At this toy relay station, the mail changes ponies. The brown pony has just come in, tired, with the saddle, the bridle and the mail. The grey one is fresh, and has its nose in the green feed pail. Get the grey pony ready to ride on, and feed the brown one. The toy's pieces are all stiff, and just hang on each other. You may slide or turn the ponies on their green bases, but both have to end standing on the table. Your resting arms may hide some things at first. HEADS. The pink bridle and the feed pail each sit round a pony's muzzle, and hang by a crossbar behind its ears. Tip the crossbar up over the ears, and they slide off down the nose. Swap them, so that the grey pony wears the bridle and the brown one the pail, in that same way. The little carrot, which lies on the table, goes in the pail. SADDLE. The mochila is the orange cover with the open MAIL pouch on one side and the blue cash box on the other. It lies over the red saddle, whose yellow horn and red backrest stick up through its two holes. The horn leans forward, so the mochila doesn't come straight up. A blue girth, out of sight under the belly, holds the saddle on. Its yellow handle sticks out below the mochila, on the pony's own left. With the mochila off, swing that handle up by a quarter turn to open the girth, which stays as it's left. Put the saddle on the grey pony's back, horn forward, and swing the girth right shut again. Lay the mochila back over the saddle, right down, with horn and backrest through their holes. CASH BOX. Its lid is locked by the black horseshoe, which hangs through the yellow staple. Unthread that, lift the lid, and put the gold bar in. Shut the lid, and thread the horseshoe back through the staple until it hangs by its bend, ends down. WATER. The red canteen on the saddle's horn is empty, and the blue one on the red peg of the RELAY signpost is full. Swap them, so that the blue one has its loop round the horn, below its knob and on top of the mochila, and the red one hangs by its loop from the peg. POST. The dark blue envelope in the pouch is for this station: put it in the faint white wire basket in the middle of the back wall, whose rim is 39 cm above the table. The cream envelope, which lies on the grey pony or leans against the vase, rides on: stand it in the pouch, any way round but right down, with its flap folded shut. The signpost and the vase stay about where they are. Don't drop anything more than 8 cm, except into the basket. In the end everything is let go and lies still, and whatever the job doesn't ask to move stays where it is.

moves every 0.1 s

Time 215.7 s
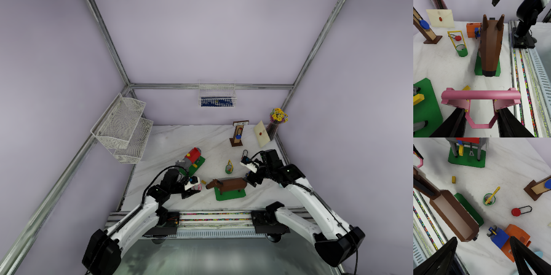C551 R559678332458583537554490584084 L491694319582551524526504403045

L451482501494486505490
L457480499492489505490
L463484494490492504490
L466483494491494503490
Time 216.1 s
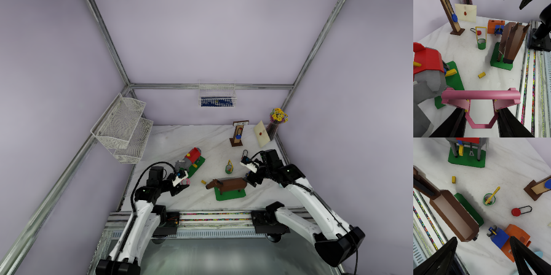C551 R559678332458583537554490584084 L474687323573556539545503411044

L467482495492494502490
L468480497494494501490
L481485494496498500490
L482486495497498500490
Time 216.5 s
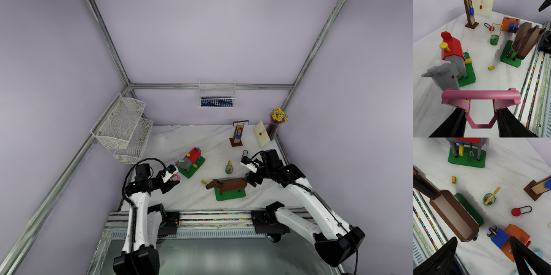C551 R559678332458583537554490584084 L463682325566560545556500417044

L479485498497496499490
L468480505497491499490
L480484502498495499490
L481495501499494498490
